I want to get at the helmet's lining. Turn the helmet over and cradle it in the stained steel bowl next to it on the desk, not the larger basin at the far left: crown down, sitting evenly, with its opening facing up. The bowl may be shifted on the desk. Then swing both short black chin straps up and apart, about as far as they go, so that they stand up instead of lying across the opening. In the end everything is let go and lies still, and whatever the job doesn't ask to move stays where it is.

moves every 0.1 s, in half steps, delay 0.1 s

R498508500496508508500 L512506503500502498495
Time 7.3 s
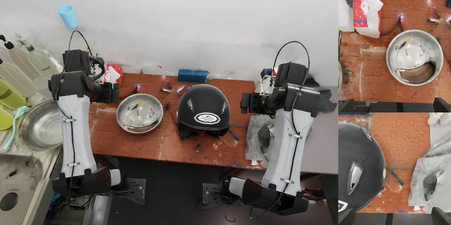C560 R578647343503588547600501492092 L442645354505587549600498493092

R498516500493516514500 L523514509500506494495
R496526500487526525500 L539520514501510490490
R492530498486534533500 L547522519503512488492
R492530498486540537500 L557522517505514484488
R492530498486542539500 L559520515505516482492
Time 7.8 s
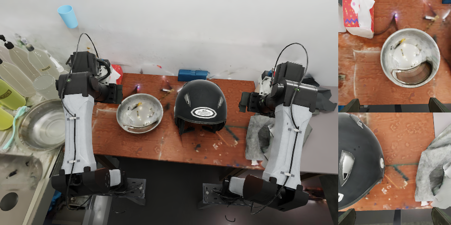C560 R578651343499591541598510481092 L447650356509588547599495489079

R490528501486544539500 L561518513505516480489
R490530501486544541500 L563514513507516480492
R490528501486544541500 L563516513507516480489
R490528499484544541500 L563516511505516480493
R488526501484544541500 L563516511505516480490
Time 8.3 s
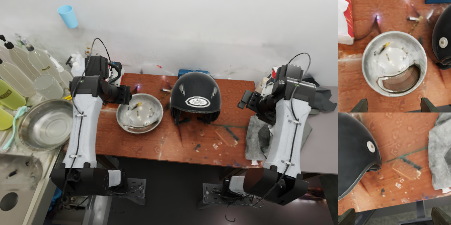C560 R577658343488594533586526455092 L457657360521586546597487480061

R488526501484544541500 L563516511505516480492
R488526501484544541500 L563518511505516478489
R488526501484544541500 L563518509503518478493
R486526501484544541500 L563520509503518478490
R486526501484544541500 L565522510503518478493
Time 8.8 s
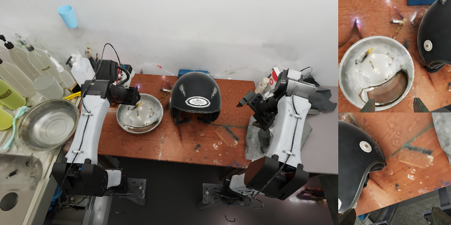C560 R576664342475593527564537432092 L467662363534582546593478472044

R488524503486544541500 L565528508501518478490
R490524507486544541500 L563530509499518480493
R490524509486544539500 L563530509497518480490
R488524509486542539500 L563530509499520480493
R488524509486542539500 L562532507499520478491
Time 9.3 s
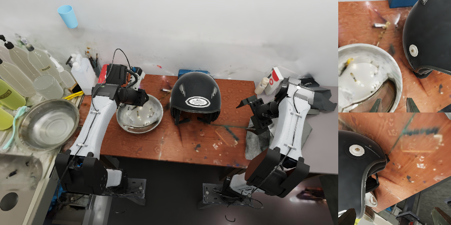C560 R574670342461589525535539415092 L477669366546578543587469462028

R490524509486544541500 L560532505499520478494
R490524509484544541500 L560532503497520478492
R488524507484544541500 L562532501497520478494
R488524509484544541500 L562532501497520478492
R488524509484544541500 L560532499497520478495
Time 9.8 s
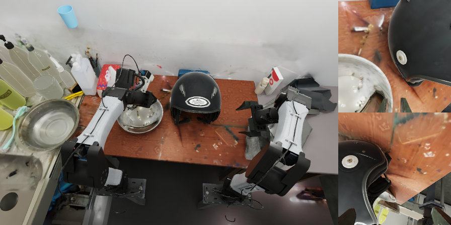C560 R573677342449581527504534406092 L487676369558572539580461454015

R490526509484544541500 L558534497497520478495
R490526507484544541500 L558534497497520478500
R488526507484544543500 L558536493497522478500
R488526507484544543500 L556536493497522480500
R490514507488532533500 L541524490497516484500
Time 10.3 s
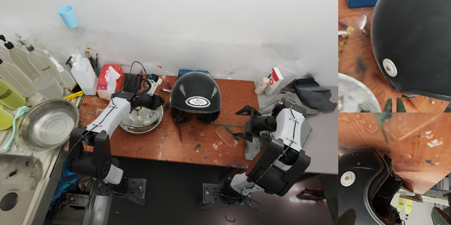C560 R571685342440572534473522406092 L496684371569565533570454446007

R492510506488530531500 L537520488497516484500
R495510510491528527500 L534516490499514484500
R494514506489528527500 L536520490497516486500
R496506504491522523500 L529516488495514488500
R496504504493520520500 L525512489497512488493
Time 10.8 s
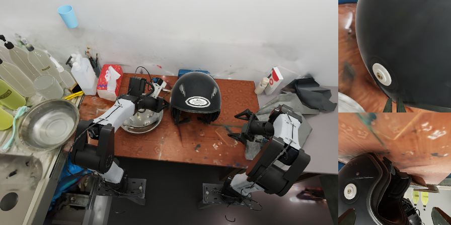C560 R570690343435566539456510411092 L501689370574560528563449442007

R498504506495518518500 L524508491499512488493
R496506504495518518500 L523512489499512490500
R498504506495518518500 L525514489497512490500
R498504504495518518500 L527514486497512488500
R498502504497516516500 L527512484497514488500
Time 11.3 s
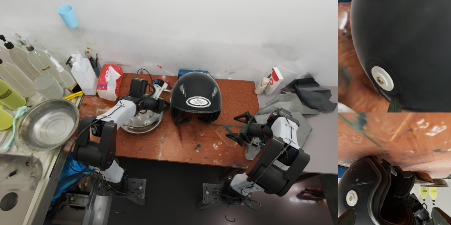C560 R569692343434562542448503415092 L502692371577558527561448440000

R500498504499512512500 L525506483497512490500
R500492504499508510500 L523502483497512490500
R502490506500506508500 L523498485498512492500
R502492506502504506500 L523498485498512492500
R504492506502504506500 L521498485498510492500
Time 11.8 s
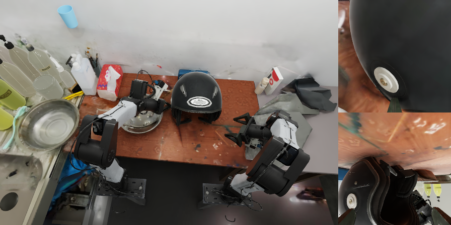C560 R569693343433560544444499417092 L503693371578557527560447440000

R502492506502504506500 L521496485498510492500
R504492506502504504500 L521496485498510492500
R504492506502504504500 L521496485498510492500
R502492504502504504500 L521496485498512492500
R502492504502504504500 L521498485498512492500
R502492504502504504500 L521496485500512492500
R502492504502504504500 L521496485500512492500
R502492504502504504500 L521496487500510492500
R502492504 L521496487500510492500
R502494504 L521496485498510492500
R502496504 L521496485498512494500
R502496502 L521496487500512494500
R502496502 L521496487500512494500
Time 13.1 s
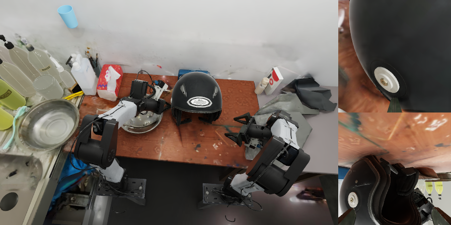C560 R569693343433559545443498418092 L503693371578557526559446440000

R502496502 L521496487500510492500
R502496502 L521496487500510492500
L521496487500512494500
L519496487500512494500
L521496487500512494500
L521496487500512494500
L521494487500512494500
R499498510502498500500 L504494498500510494500
R497498518502494500500 L486494507500508494500
R492496536500490500500 L475490527502506492500
R491496551500486500500 L471480548508502492500
R485492563502482498500 L483472561512502493500
R484494567502480498500 L495472562512500493500
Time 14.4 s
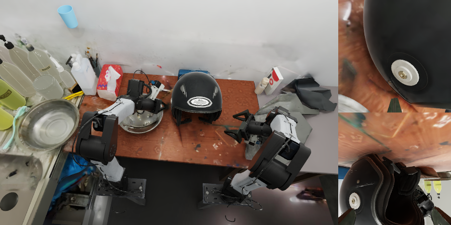C560 R568693348431558542446497416092 L499696373578558524560444443000

R484494571502480498500 L507476562510500493500
R482496569502478498500 L511480561508498494500
R473496564502478500500 L519480561508498494500
R467498558502476500500 L527480557508498496500
R456494538502478502500 L542478534506506494500
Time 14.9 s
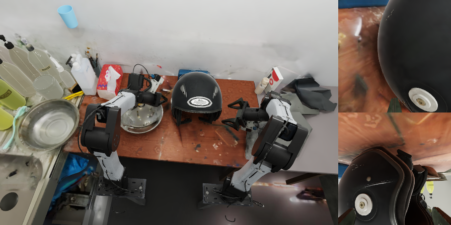C560 R566692361426558533457497410092 L499695382578556527560444443000

R451492523504480504500 L557476511506514492500
R449484511506484508500 L564470490505522488500
R453480511507486512500 L565464480503524482500
R448476509507486516500 L571458472503530478500
R438470509509484522500 L584452459501536474500
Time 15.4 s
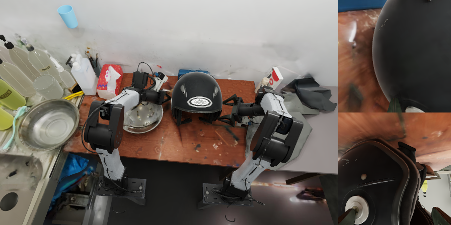C560 R561692363423557528463496407092 L504695384579556525559443442000

R439470511509486524500 L581452451505534476500
R439472515509486526500 L579450444507532480500
R439474519512488529500 L576450426511530483500
R437476526512490533500 L575448410517530489500
R433478528512490537500 L574444394520530493500
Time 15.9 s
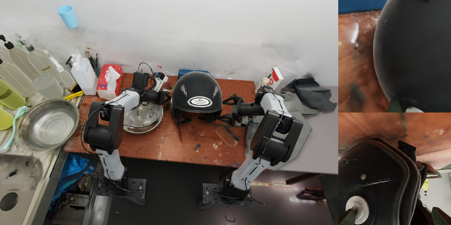C560 R561692365422556529462496407092 L503696383577558528562447442000

R431480524510490539500 L576440390524530493500
R427482522508488542500 L578438394526530493500
R423486518504486542500 L577436400528530494500
R419488517502484540500 L577434408530528494500
R419490515502482538500 L575430416534528494500
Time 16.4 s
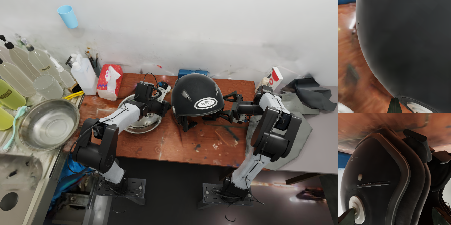C560 R560692371418544535460498409092 L504695370567565537570462439000

R415492513502480534500 L574432424534526494500
R410494511502478534500 L570432432536524496500
R408496509500478532500 L569434440538520496500
R404498507498476532500 L565436448538518498500
R404498503496476530500 L560440455536514498500
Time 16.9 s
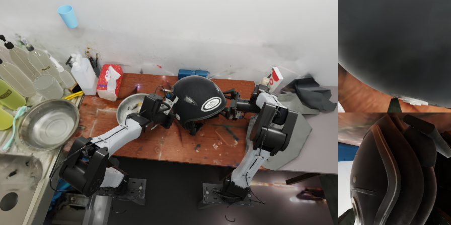C560 R558692377413533536461498408092 L509693357561566544571480432000

R404500501496476528500 L554446461536510500500
R404500499495476526500 L550452463534508500500
R408500497495476524500 L546458469534506502500
R411502493495476520500 L541460480530504500500
R417502491495478518500 L535464486528502498500
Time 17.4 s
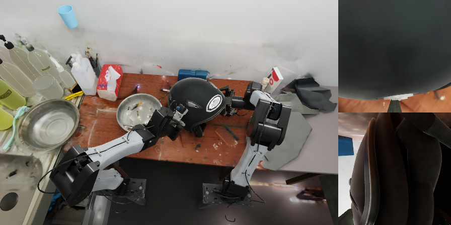C560 R552693381409524532466499406093 L515692346558564550568497426000

R438502501497482512480 L526474491518504497500
R457500512499486510480 L517484489510506497500
R471500520500490506472 L513492487504508498500
R479500523504492504481 L511502479500510498500
R479500517502492504460 L486492471500508498500
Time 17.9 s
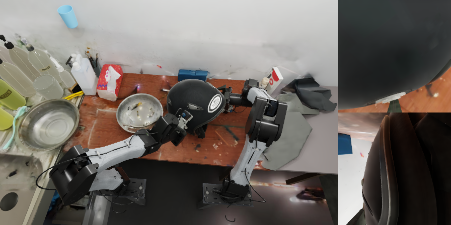C560 R550693385407522530469499405062 L518693341559564550564501423000

R479500513502492502460 L468480466500508498500
R480500509504494502460 L468470470502506496500
R482500509506494500460 L475468485506502494500
R480500507504494500460 L470480498504498496500
R482500507504494500490 L466486504502496498500
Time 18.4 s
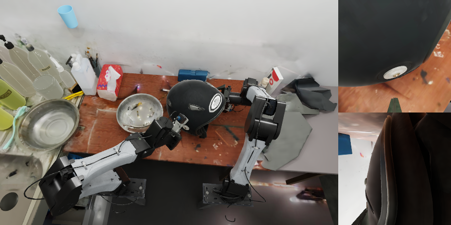C560 R550693386407522529470498405057 L512691337559564549564500423000

R482500507504494502490 L472484504502496498500
R482500507504494502490 L480486501
R480500507504494500490 L484488501502500498500
R482500507504494500490 L484490501502500498500
R482500507504494502490 L484490501502500498500
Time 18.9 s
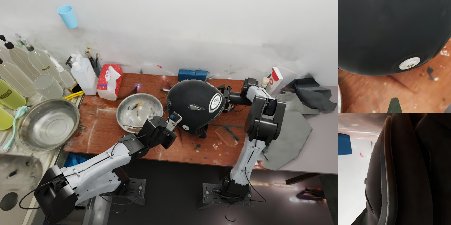C560 R550693386407522529470498405057 L507689338557564552568500426000

R482500507504494500490 L484490501502500498500
R482500507504494500490 L488490501
R482500507504494500490 L494494498
R482500509506494500490 L500494498
R482500509506494500490 L500496496
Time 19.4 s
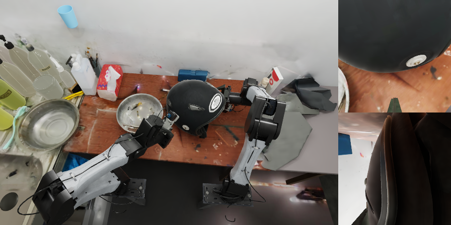C560 R550693386407522529470498405057 L504688338556564553569500428000

R482500507504494500490 L500496498
R482500507504494500490 L500496498
R482500507504494500490 L500496498
R482500507504494500490 L502496498
R482500507506494500490 L502496498
R482500509506494500490 L502496498
R482500507504494500490 L500496498
R482500507504494502490 L500496498
R482500507504494500490 L500496498
R482500507506494500490
R482500507506494500490
R482500507504494500490
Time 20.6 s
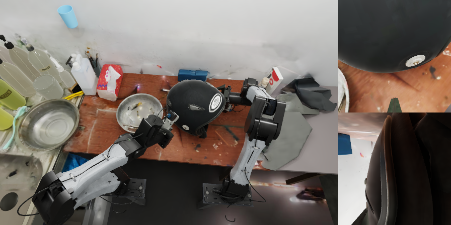C560 R550693386407522529470498405057 L504688338557563553568500427000

R482500507504494502490
R482500507504494500490
R482500507504494500490
R482500507506494500490
R482500509506494500490
R482500507504494500490
R482500507504494502490
R482500507504494500490
R482500507504494500490
R482500507506494500490
R480488509506494502490 L479492519496488500500
R478474507506494502490 L456484540492478500500
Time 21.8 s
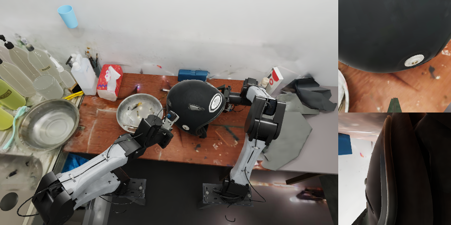C560 R550693386407522529470498405057 L504688338556564553568500427000

R478472507506494504490 L460476542496480498500
R478460507510494503490 L465454548500480494500
R476450507512492503490 L461446552498478492500
R474440507512492503490 L453444557498476492500
R474428507514492505490 L449442555498476492500
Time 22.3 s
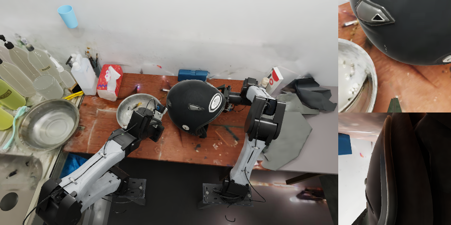C560 R549692386407522529470498405057 L491687345545569557580497441000

R476420505516494507490 L447442551496478492500
R476412505519494509490 L447442549498480494500
R476400503519492509490 L447440547500480492500
R474390503521492511490 L442440541500480492500
R476384503525492511490 L442440539498480492500
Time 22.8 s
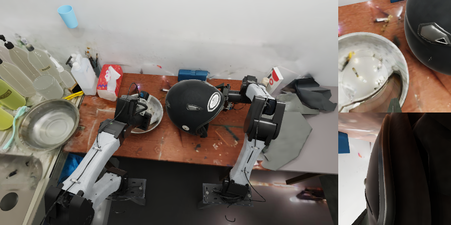C560 R548690387407524527472498404056 L476681353534572560591492458000

R474382503527494513490 L440438537500480492500
R476374501529494512490 L440438535500482492500
R476370499527494513490 L438438532502482492500
R474368497531492512490 L437438528502482492500
R474366497533490510490 L435438524502482492500
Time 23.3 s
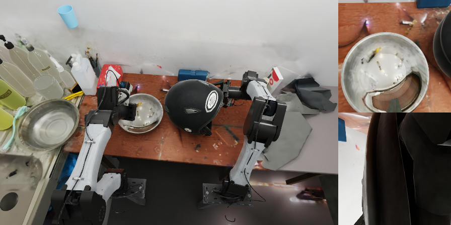C560 R547683387407525527473502404052 L461674358526575561596486477000

R472360496535490512490 L435438522502482492500
R468350496541488514490 L435436520504482492500
R468360494537490516490 L461450516506492496500
R465352492539488518490 L459450514506490496500
R467360490531488522490 L475460511504496496500
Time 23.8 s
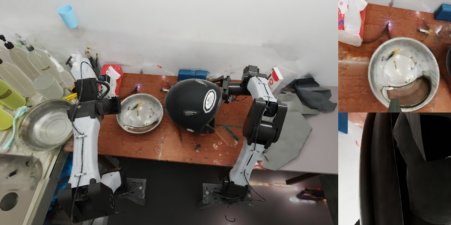C560 R546678387408530526476511403052 L447666359520576562598481492000

R463350488535488522490 L459454514504490496500
R465356488532488526490 L475462513506496498500
R465362486528490529490 L485468515508498498500
R459350484534486528490 L472462508506496496500
R459352482530488530490 L474462507504496498500
